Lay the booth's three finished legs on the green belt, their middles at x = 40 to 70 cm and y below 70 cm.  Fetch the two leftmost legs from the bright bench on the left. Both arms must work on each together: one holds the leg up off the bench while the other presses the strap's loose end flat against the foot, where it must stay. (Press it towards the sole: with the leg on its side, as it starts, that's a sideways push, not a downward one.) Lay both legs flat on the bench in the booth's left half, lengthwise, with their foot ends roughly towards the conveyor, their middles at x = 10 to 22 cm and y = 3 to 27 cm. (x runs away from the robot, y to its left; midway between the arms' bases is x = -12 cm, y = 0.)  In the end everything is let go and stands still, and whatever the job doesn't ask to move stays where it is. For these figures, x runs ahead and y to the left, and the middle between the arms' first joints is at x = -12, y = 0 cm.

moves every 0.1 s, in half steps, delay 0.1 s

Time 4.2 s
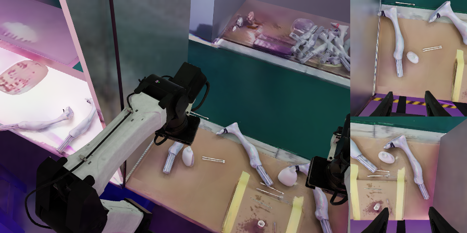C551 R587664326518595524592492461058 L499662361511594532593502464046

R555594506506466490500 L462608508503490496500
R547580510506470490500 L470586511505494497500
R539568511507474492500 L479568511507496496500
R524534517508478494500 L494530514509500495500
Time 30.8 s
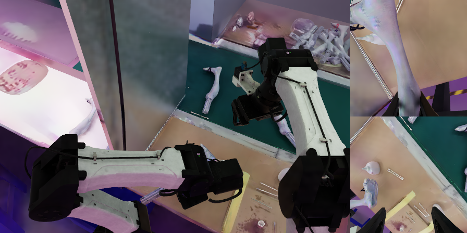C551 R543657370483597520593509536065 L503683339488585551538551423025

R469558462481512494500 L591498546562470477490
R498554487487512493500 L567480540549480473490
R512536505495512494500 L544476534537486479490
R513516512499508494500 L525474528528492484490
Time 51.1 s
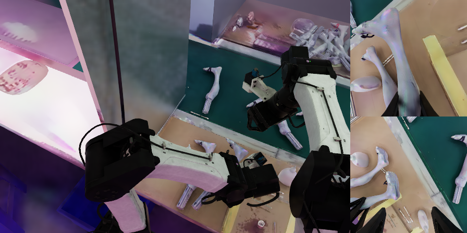C551 R555662374478594524585507552065 L533690346507578562558547434026

R480510488495494507500 L524462537538500501490
R484508490495496507500 L507460528528498497490
R487504493497496504500 L505464522521500496490
R495504494 L503468519519500497490
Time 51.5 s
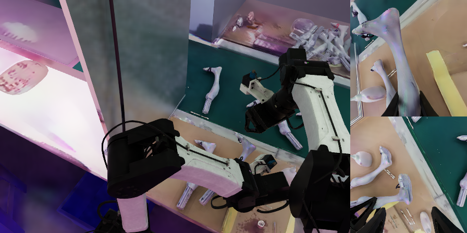C551 R553663373475594523584509554065 L536689350505570571556557440026

R497504495 L504470516517500498490
L500474513514500497490
L500478509510500497490
L501484506505500497490
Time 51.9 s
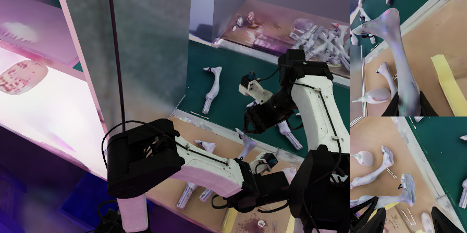C551 R552664373474594522583510555065 L537687352505566575556560443026

L501492502
hold
hold
hold
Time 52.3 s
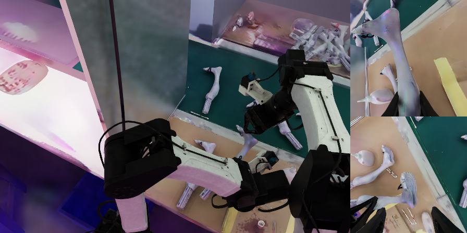C551 R552664372474594521583510554065 L537686352506564577556561445026

R490518512
R479536524
R473560531
R476576532499502498500
R488572529
R495558530504506498500
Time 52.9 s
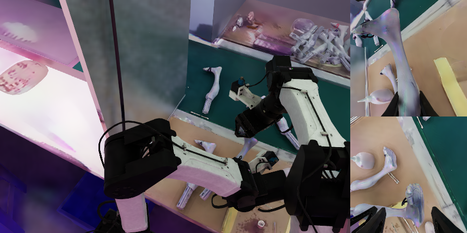C551 R547672374473594519581512557065 L537686352506564577556561445026

R499540530505506497500
R501532524505506497500
R503522519503506496485
R505516513501506497485
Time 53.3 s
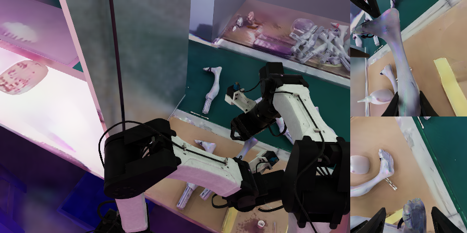C551 R546678377473594520581511557062 L537685352506564577557561445026

R508512512501506497460
R507510510501506497462
R505508506499504498477
R500508500498504501487 L504502498
